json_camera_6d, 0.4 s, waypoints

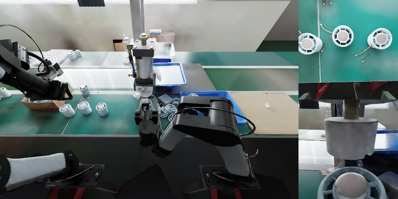R -15 33 576, -3 -74 67, 100 -4 -1, 54. L -371 -10 476, 2 32 95, 100 0 -2, 75. Camera 565, 0 -67 -74
{"right": {"position": [-0.015, 0.033, 0.576], "rotation": [-0.037, -0.667, -0.744, 0.999, -0.043, -0.010], "gripper": 0.054}, "left": {"position": [-0.371, -0.010, 0.476], "rotation": [0.003, -0.947, 0.320, 1.000, -0.003, -0.017], "gripper": 0.075}}

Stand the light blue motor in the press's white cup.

{"right": {"position": [-0.018, 0.012, 0.597], "rotation": [-0.038, -0.641, -0.767, 0.999, -0.050, -0.007], "gripper": 0.042}, "left": {"position": [-0.371, -0.010, 0.476], "rotation": [0.003, -0.947, 0.321, 1.000, -0.003, -0.018], "gripper": 0.076}}
